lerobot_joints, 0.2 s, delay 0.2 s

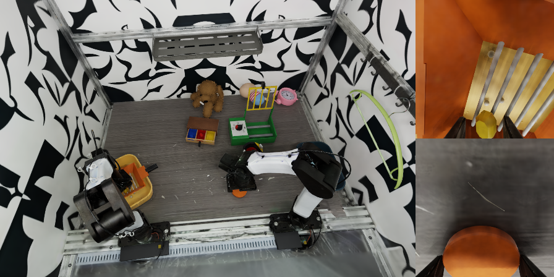R joints 53 95 49 -44 0 52, 155 -99 19, -1 0 -100, 1 -100 0, 70. L joints 25 76 43 -56 0 -16, 173 396 61, 0 0 -100, 70 -72 0, 34. Camera -181 50 940, 56 -3 -83, -8 -100 -2
{"right_j1.pos": 52.6, "right_j2.pos": 94.5, "right_j3.pos": 49.0, "right_j4.pos": -43.9, "right_j5.pos": 0.2, "right_j6.pos": 52.3, "right_grip.pos": 81, "left_j1.pos": 25.4, "left_j2.pos": 76.3, "left_j3.pos": 42.7, "left_j4.pos": -56.1, "left_j5.pos": 0.2, "left_j6.pos": -16.1, "left_grip.pos": 40}

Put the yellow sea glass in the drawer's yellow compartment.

{"right_j1.pos": 52.5, "right_j2.pos": 93.1, "right_j3.pos": 50.8, "right_j4.pos": -47.0, "right_j5.pos": 0.2, "right_j6.pos": 52.2, "right_grip.pos": 77, "left_j1.pos": 25.3, "left_j2.pos": 76.4, "left_j3.pos": 42.7, "left_j4.pos": -56.0, "left_j5.pos": 0.2, "left_j6.pos": -16.3, "left_grip.pos": 33}
